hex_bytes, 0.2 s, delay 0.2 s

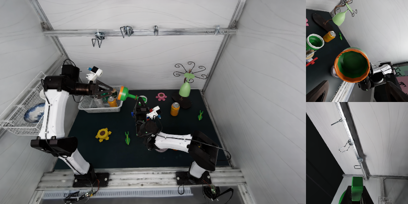R -71 506 447, -11 -31 94, -35 90 25, 12. L -216 440 445, 94 29 18, 34 -79 -51, 88. Camera 882, 0 76 65, 100 0 0

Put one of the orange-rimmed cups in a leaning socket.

8008008007FD8087FAFFF8017FC802801800800000
